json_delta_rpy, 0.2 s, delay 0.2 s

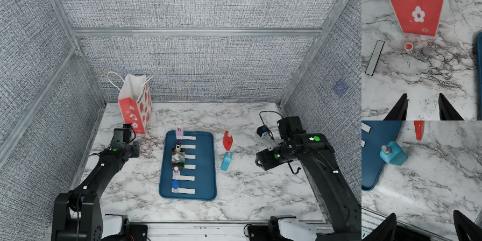R 237 -268 214, 30 13 -94, 41 -91 0, 76. L 343 305 118, 62 6 -78, 7 -100 -2, 42. Camera -119 58 896, 63 1 -78, 1 -100 -1

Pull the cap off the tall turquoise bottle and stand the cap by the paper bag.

{"right": {"grip": 0.81}, "left": {"position": {"x": -19.9, "y": 5.1, "z": 19.3}, "rotation": {"roll": 0.3, "pitch": 2.3, "yaw": -6.7}, "grip": 0.45}}
